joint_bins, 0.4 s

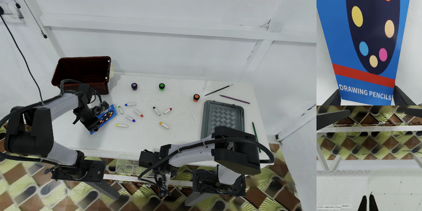R joints 84 96 45 -39 8 -94, 49 -67 -7, 14 -1 -99, 2 100 0, 2. L joints 0 83 43 -50 0 39, 220 312 33, 2 1 -100, -63 -77 -2, 63. Camera -168 -43 850, 55 3 -84, 8 -100 1

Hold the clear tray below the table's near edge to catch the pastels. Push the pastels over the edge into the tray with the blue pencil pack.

128 128 128 128 128 128 0 128 128 128 128 128 128 157
